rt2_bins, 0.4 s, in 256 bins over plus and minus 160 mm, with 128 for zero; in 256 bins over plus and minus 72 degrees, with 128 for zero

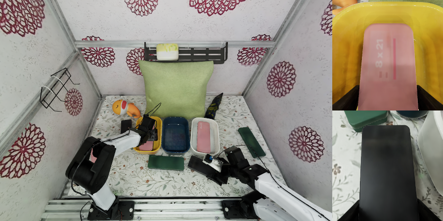R 167 -178 30, 26 48 -84, 88 -47 1, 70. L 380 169 43, 55 1 -83, -2 -100 -2, 78. Camera -57 58 793, 64 0 -77, -1 -100 0

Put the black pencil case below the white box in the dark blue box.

0 128 133 187 129 126 128 84 126 131 164 128 130 128 0
